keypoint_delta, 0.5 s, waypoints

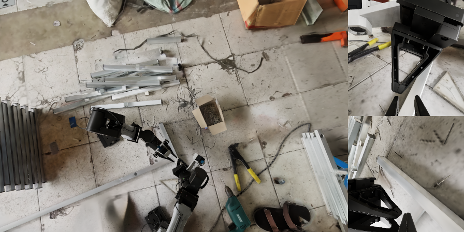R 32 1067 -16, -26 69 68, 61 66 -44, 0. L 2 1071 -4, 78 16 -61, -62 2 -79, 22. Camera 1169, 0 98 19, 100 0 0

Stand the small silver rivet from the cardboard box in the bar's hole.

R470482524535550454539540449 L476498557450547479469548474
